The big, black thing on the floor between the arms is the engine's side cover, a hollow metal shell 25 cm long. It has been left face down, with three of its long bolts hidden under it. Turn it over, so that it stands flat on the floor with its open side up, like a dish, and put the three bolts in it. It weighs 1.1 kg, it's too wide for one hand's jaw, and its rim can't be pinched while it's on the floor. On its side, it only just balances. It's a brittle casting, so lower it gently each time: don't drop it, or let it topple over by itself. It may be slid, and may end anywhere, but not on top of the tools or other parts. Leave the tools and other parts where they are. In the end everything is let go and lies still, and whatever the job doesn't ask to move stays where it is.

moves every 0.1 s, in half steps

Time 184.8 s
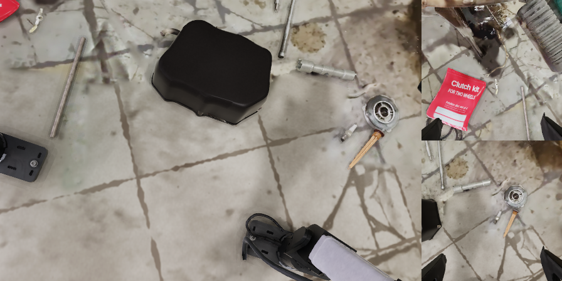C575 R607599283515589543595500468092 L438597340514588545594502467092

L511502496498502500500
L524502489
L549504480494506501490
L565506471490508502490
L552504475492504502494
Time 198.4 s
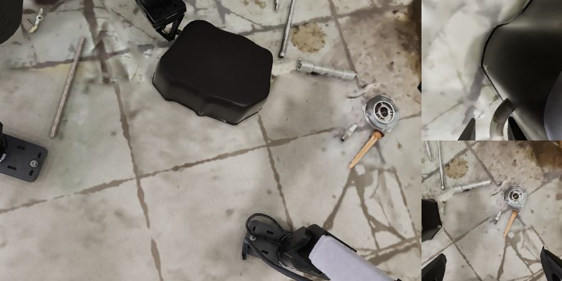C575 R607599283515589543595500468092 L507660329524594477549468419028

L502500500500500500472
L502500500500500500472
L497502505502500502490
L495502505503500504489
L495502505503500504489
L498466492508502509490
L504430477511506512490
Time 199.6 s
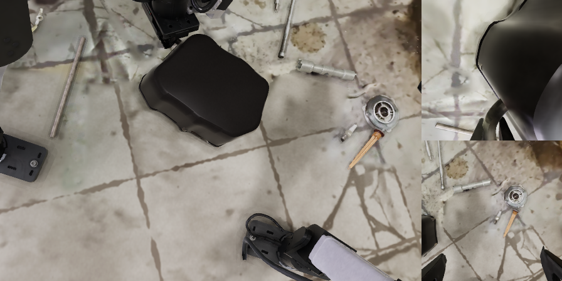C575 R607599283515589543595500468092 L506648318498599483540485410012

L511394484527550491490
L509402482524554487490
L506404478522556487490
L506404478522558487490
L504400479524560487490
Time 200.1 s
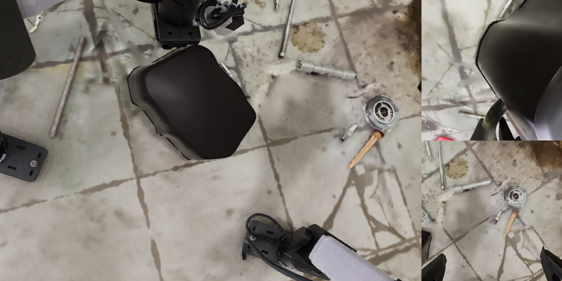C575 R607599283515589543595500468092 L506642315489599494512495401012

L504398479525560485490
L502396479527558484490
L502394477529558484490
L500396478529556484490
L499398476531554484490
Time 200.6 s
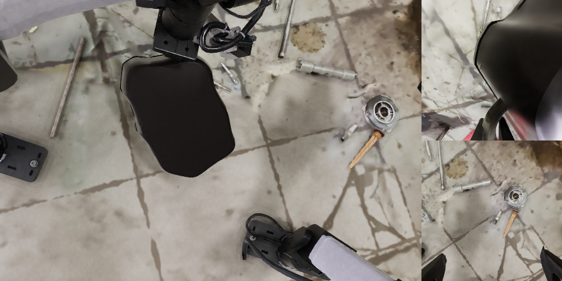C575 R607599283515589543595500468092 L508634310490599510480508402012

L497402474532554485490
L498406472531554484490
L499412474532552485490
L499414474532550485490
L500412471533550483490
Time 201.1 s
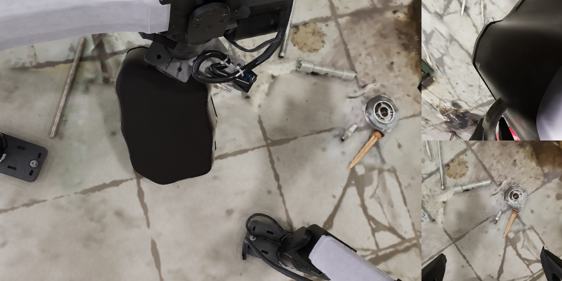C575 R607599283515589543595500468092 L510626304500596527452524416012

L504410469535548481490
L506408468537546480490
L511406465538544478490
L517406464540542476490
L522406465541538471490
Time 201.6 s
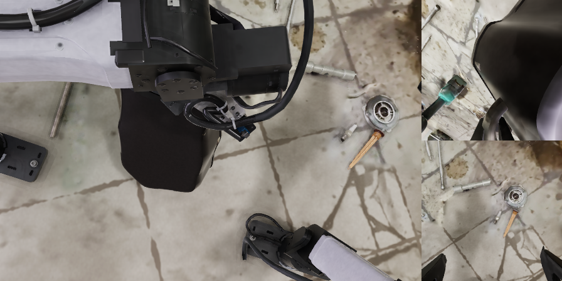C575 R607599283515589543595500468092 L516619294517590541431541440011

L526408468541536469490
L527412472540534465490
L528414476538534464490
L526418478535532462490
L525422481531532463490
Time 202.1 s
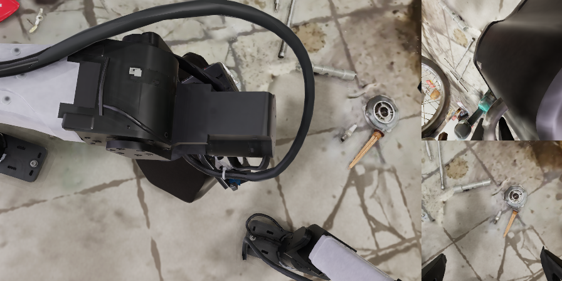C575 R607599283515589543595500468092 L524614284542577548426560469011

L523426481531532463490
L518430480529534464490
L515436481527534464490
L510442480525534464490
L510448480524536465490
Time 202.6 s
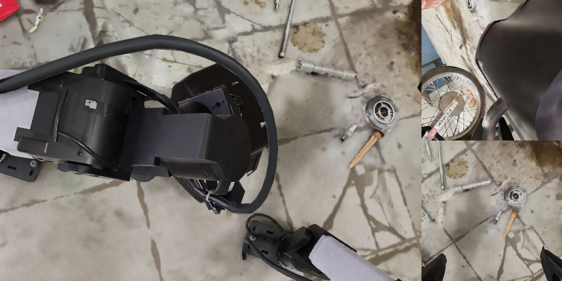C575 R607599283515589543595500468092 L531612279568559544436577496012

L510454478520538467490
L507462474520538465490
L505468475517540464490
L498478480516536460490
L492486481516532460490
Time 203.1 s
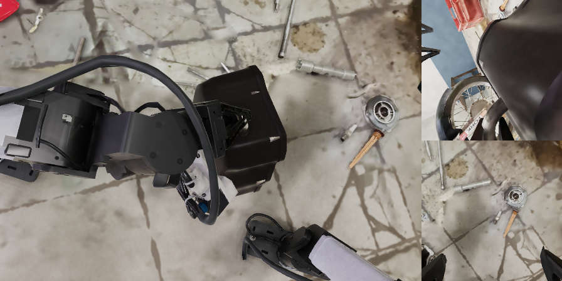C575 R607599283515589543595500468092 L534612275588534534459590516012

L479496488516526458490
L470498492516522460490
L472494493513518473490
L476496495513514481490
L481500496511510484490
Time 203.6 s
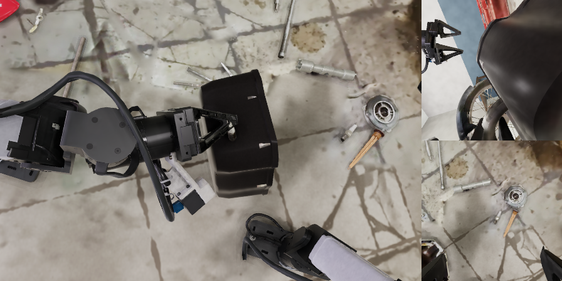C575 R607599283515589543595500468092 L530615274596511526482595525012

L483504497509506486490
L485508499508506490490
L490510500509504492490
L492514500509504494490
L492518500509504494490
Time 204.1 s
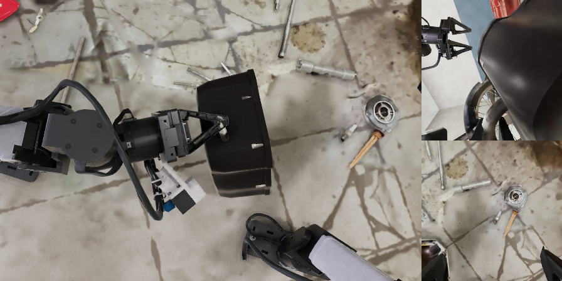C575 R607599283515589543595500468092 L527616274597501525492596526012

L492518500507504496490
L494516499508504500490
L496514499507504505490
L498514498507504507490
L500514498507504507490
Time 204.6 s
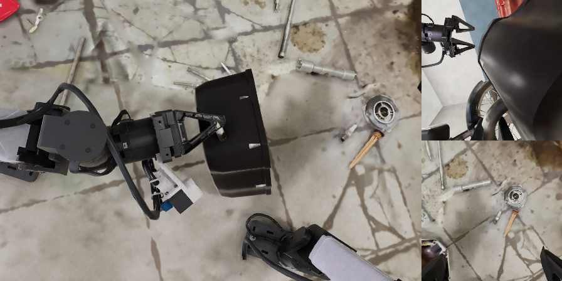C575 R607599283515589543595500468092 L526616274597497525496596527012

L500514498507504507490
L500514498507504507490
L498514498507504507490
L498514498505502507490
L498514500505502505490
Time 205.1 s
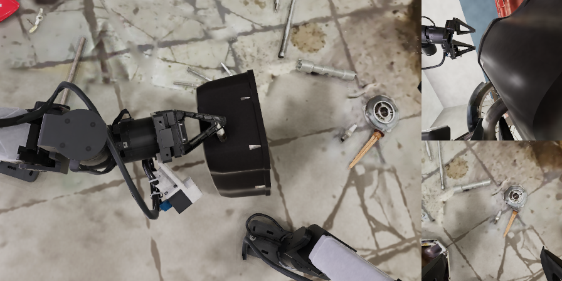C575 R607599283515589543595500468092 L527616274597497523496596528012

L498512500505500505490
L496514501505500505490
L496510503
L496510503
L499510504
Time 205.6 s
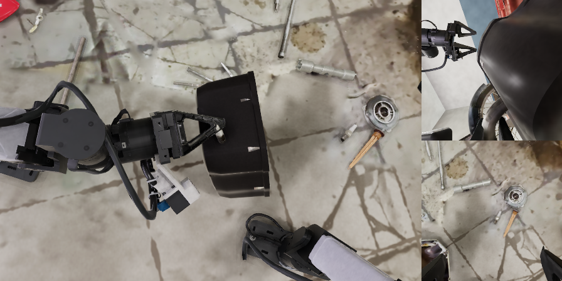C575 R607599283515589543595500468092 L526616273598497522497596529012

L499508504
L499508504
L472522502491490506507
L445536499481482508500
L450534504481480508500
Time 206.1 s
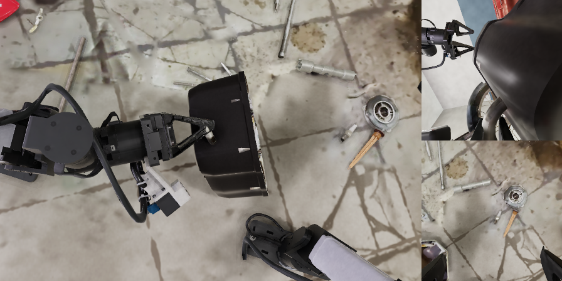C575 R607599283515589543595500468092 L521617272597499524495596527012

L446542505473474509500
L440544504465470511500
L444548503467474511500
L444550503463470509507
L437560502460466512500
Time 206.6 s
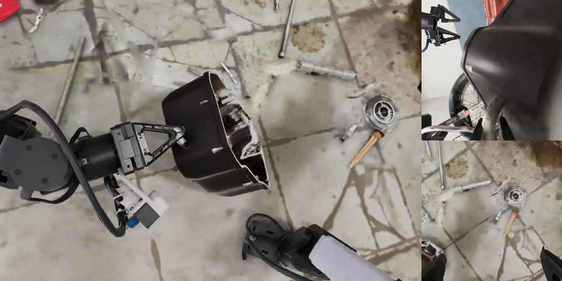C575 R607599283515589543595500468092 L511623270594511534485598511013

L436566498458464513500
L441560502458462506507
L452532506458458496500
L464498505457454480500
L481474498453454469507
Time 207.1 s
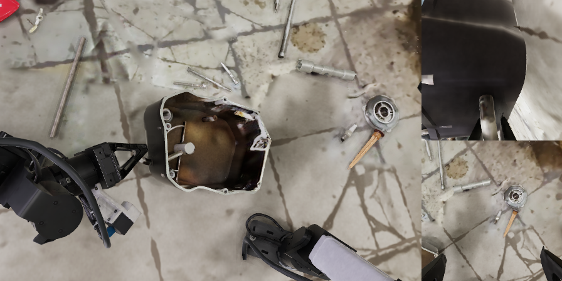C575 R607599283515589543595500468092 L497647268580541543455589499015

L496456491449454461500
L506456480451456461500
L515458473449458457500
L521466463446458456500
L522476459444458456500
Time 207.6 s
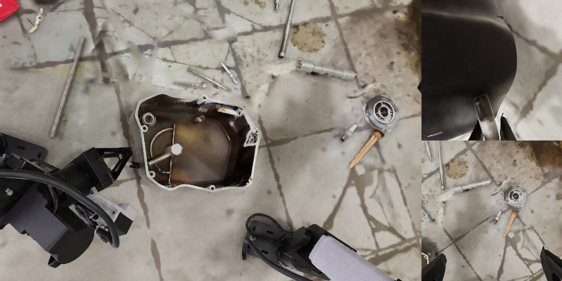C575 R607599283515589543595500468092 L490656267568553551451584479014

L529490453444460456500
L535496452444464456500
L540484455451470459500
L546480454455476460500
L550478453459482459500
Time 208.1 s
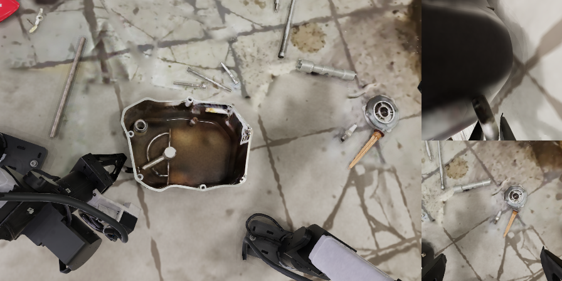C575 R607599283515589543595500468092 L488666265560561552456580458014

L550480455464484462500
L545474462469486465500
L541474469473486467500
L541472469477488468500
L539476472478488470500
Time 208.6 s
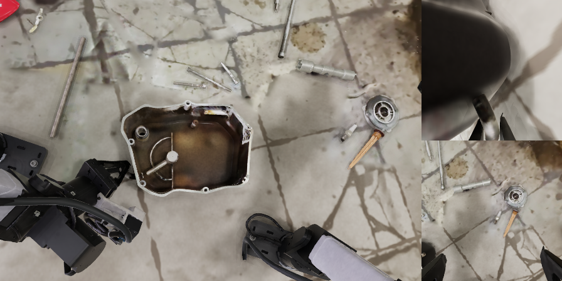C575 R607599283515589543595500468092 L490669262561563548459577451014

L535482473478490472500
L531488473476490474500
L527492474477490478500
L524492475478492482500
L524492475478492482500
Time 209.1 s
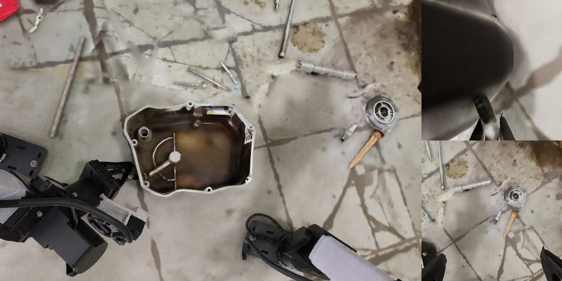C575 R607599283515589543595500468092 L491669262563560549464578449013

L522490475478494484500
L522490475478494484500
L522490475478494484500
L520490476478494484500
L520490476479494486507
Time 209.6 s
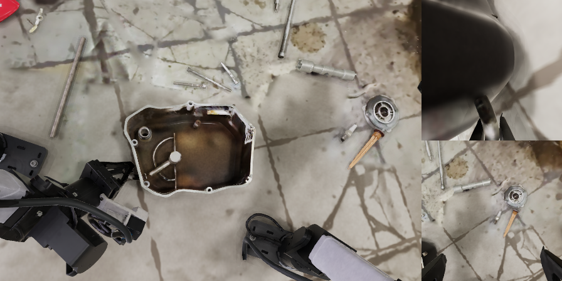C575 R607599283515589543595500468092 L492669262564560549465579449013

L520490476479494486500
L524480479479494486490
L529472482481494485490
L527472482483496487517
L525472483485496489517
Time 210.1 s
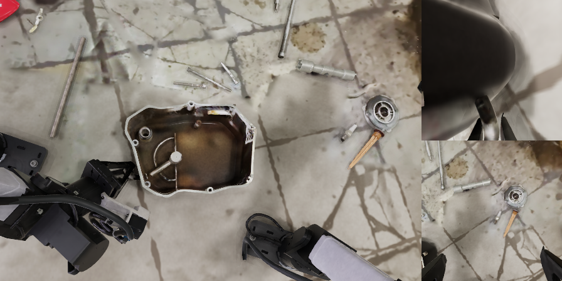C575 R607599283515589543595500468092 L492669261563562547466576445021

L525472483487498488513
L527468484491496485500
L527466484493496483500
L528466486493496483500
L515462485493496485500
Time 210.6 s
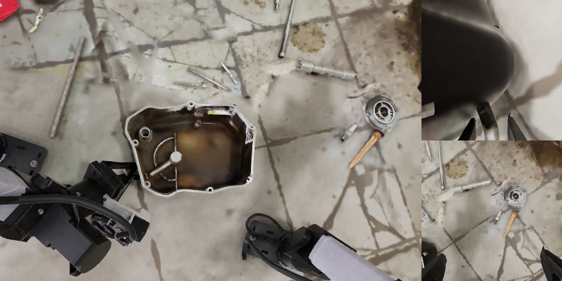C575 R607599283515589543595500468092 L493668260564563545466575443028

L501462485494496489500
L484446481491494494500
L471436477487494496500
L473416485475490497500
L475404495464488501500
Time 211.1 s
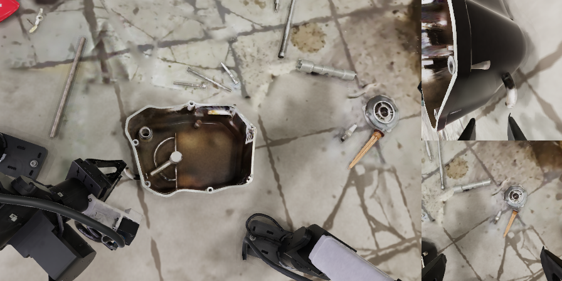C575 R607599283515589543595500468092 L488658260560566545465573441028

L480402512455488509500
L486406521450488514500
L503434536455494517500
L518462541461502520500
L519484533472510522500
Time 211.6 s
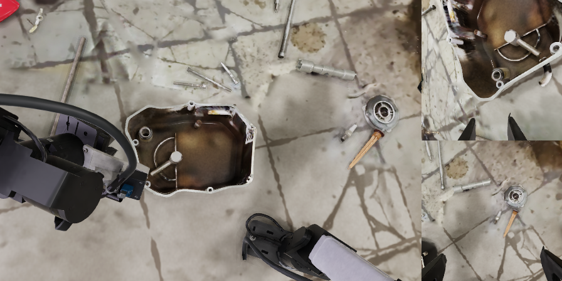C575 R607599283515589543595500468092 L487639270552579533474551418028

L527496531474518524500
L536502536476518521500
L544504544475516519500
L535504522480518512500
L541500522479518508500
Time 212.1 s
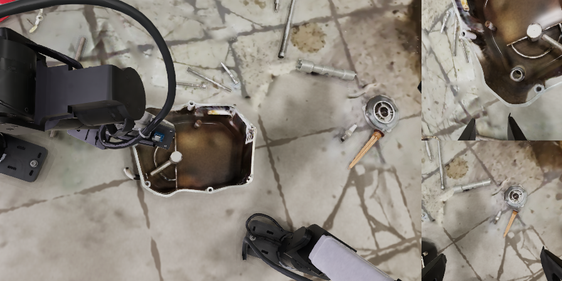C575 R607599283515589543595500468092 L492638283540589521470535411028

L547498533477514509500
L555498550476510511500
L540502529479512508500
L542508524479512506500
L549514529477510509500
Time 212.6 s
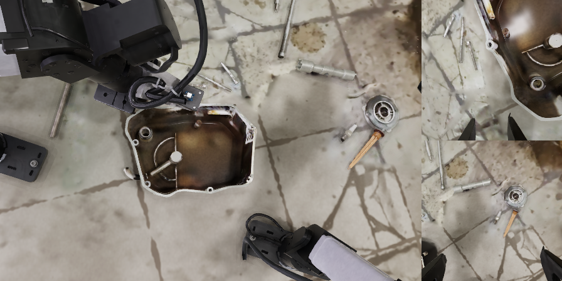C575 R607599283515589543595500468092 L500637292536593512468524408028

L560520545476508511500
L542520526481508508500
L545522522483508505500
L552524526480506504500
L565534540477504507500
